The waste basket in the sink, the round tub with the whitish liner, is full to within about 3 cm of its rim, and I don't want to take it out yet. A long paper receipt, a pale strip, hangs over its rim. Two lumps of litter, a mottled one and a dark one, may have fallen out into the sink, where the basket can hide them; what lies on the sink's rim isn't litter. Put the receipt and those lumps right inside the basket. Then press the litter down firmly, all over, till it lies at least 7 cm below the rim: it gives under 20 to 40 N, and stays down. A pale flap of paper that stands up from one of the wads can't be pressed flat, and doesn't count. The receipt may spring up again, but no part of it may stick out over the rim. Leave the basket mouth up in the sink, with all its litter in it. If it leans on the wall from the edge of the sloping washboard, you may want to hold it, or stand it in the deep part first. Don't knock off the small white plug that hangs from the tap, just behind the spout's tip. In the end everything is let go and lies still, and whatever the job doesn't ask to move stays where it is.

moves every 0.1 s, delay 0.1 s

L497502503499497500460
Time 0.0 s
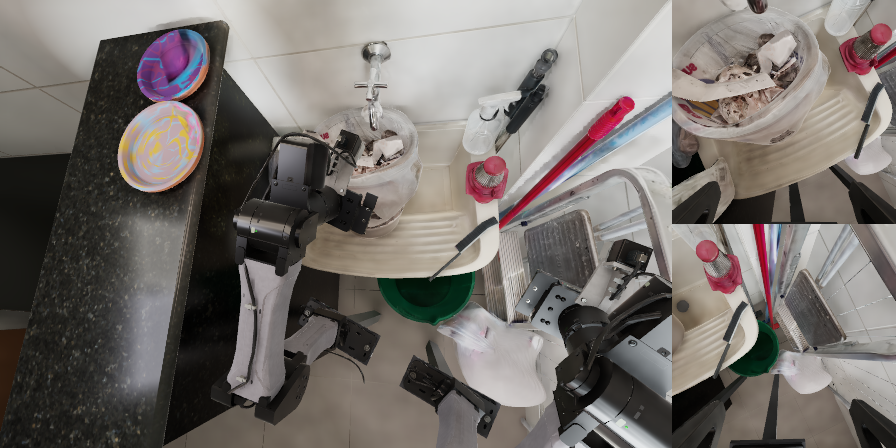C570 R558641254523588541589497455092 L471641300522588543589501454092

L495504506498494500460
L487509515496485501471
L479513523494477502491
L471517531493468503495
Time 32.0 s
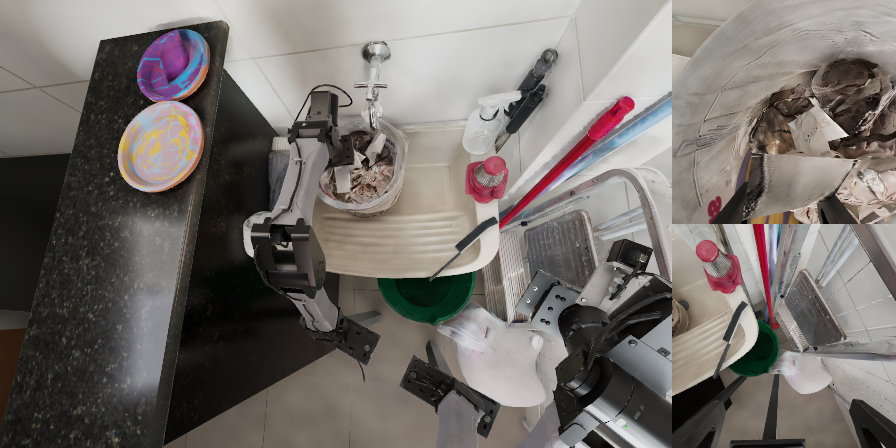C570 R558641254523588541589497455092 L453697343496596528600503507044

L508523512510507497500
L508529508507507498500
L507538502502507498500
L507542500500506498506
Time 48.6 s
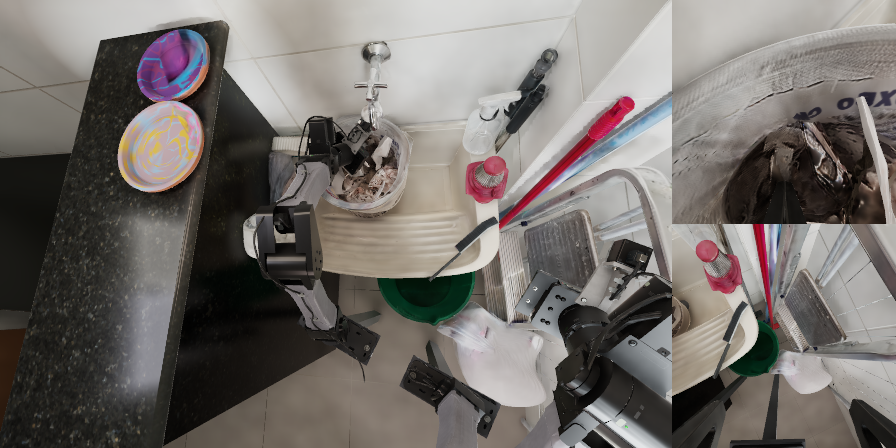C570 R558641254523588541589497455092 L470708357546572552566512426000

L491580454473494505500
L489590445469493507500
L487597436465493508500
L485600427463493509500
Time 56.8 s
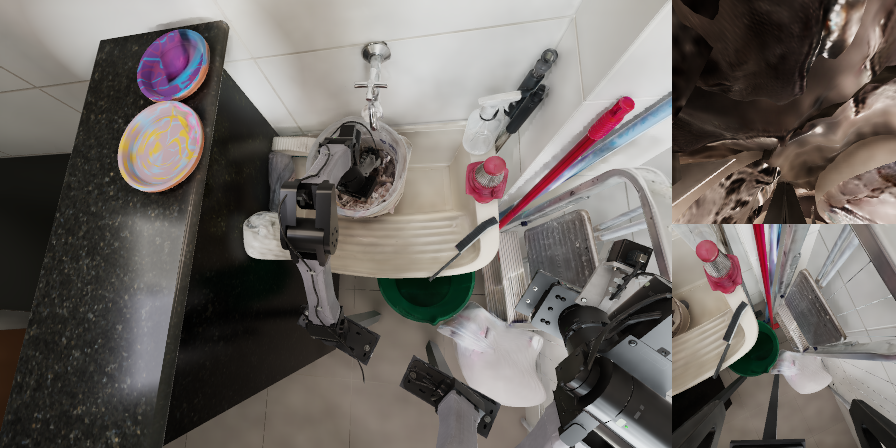C570 R558641254523588541589497455092 L467729326514598486588481456000

L486538470489497507500
L485537468488497507500
L485537468488497507500
L485537468488497507500
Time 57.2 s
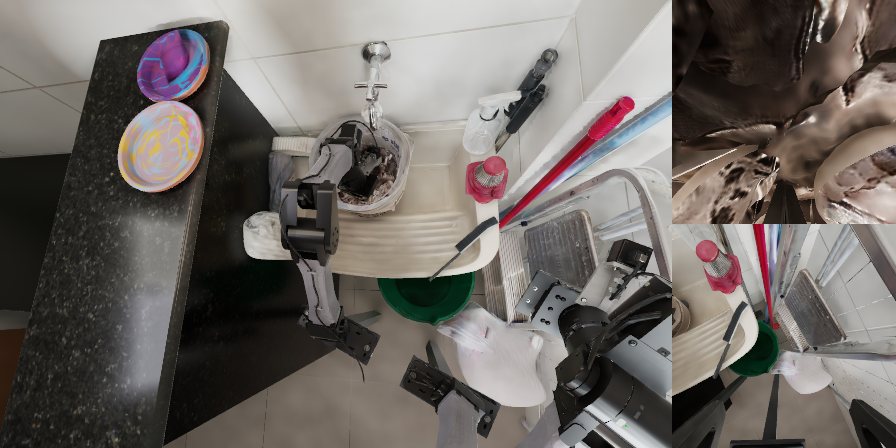C570 R558641254523588541589497455092 L467730327514598487588481456000

L485537468488498507500
L485537467488498507500
L485537467488498507500
L485537467488498507500
L485537467488498507500
L485537467488498507500
L500500500500500500500
hold
L499502498
L499504497
L498504497
L498504497
L497490498
L496476499
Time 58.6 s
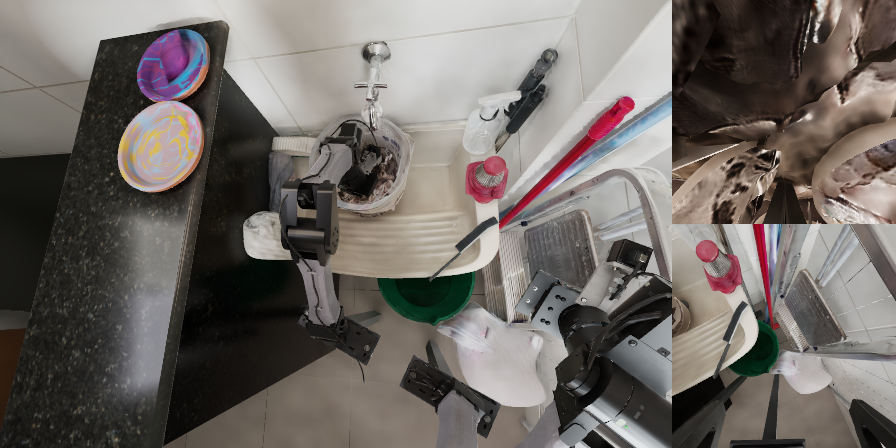C570 R558641254523588541589497455092 L467729327514598487588481456000

L493455501
L492436503
L491420504
L491411502
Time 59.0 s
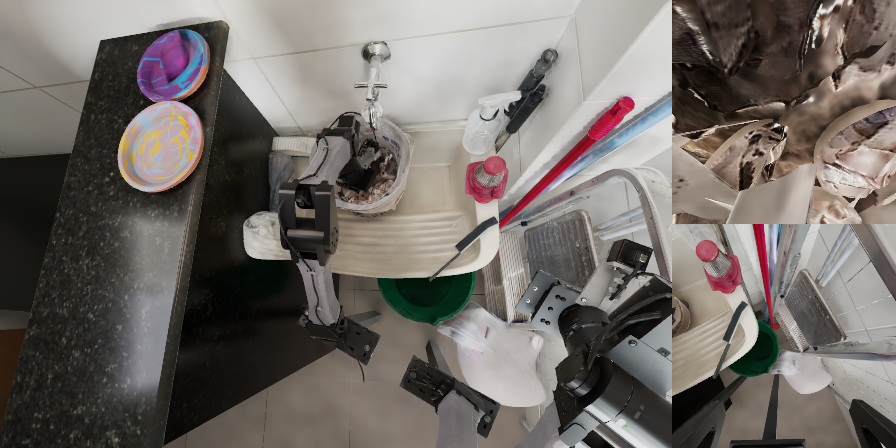C570 R558641254523588541589497455092 L465720330511598486588483456000

L487407494504496498500
L483406487507494498500
L477420479512489499500
L474433478518485500500
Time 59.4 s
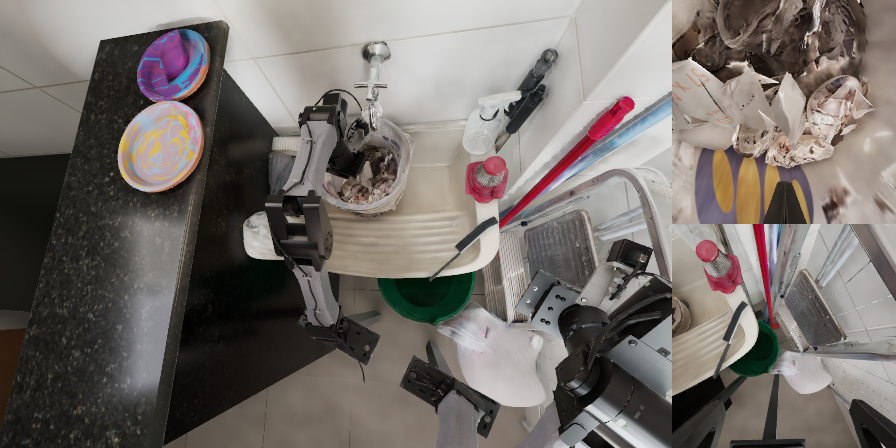C570 R558641254523588541589497455092 L460699331511599491590486458000

L472450475522481501500
L472460482526478501500
L471463491531477501500
L470461497534476501500
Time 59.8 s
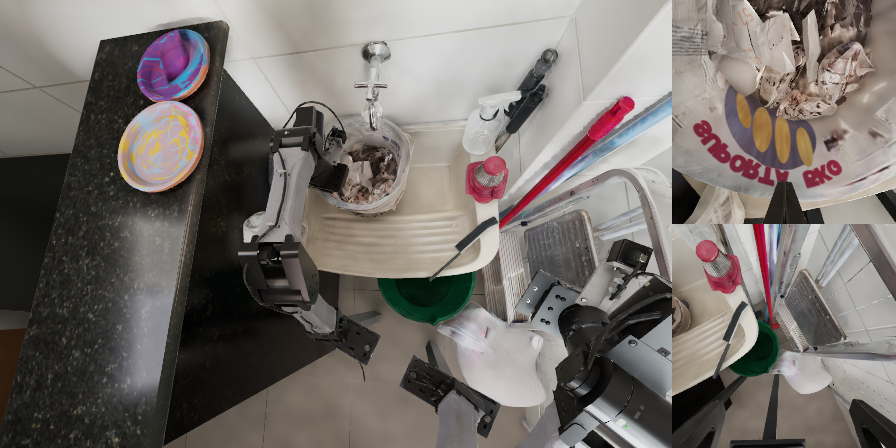C570 R558641254523588541589497455092 L450689319507600506596494473000

L468456497536476501500
L467452496537475501500
L466448494538476501500
L465446492538476500500
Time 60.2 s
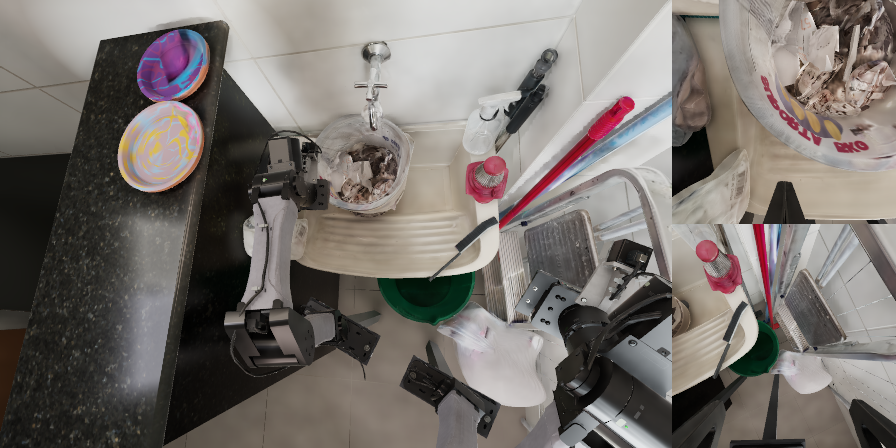C570 R558641254523588541589497455092 L440681312499595531600503494000

L469449493536479500500
L472452495533481500500
L481460500527486499500
L486466503523490499500
